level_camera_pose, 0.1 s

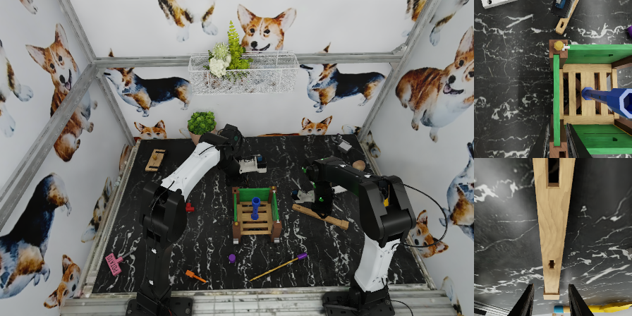R 318 846 441, 25 96 -12, 41 1 91, 36. L 23 728 498, 50 87 0, 2 -1 -100, 19. Camera 891, -1 76 64, 100 1 0
R579711360525596488541501591036 L506682374550587500502499400019

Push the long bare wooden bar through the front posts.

R581716360525596488542500591036 L506682374550587500502499400017
